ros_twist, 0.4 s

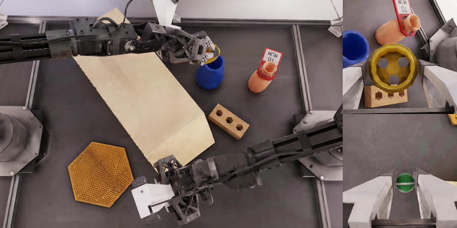R -139 4 80, -18 37 -91, 91 42 -1, 18. L 184 -89 221, 21 -80 -57, -50 -59 64, 52. Camera -148 -5 773, 30 0 -95, 1 -100 1

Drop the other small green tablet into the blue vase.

right_twist: {linear: {x: 0.193, y: -0.167, z: 0.111}, angular: {x: 0.00, y: 0.01, z: -0.53}}
right_gripper: {position: 0.003}
left_twist: {linear: {x: -0.055, y: 0.058, z: 0.080}, angular: {x: -0.70, y: 0.87, z: 0.58}}
left_gripper: {position: 0.038}
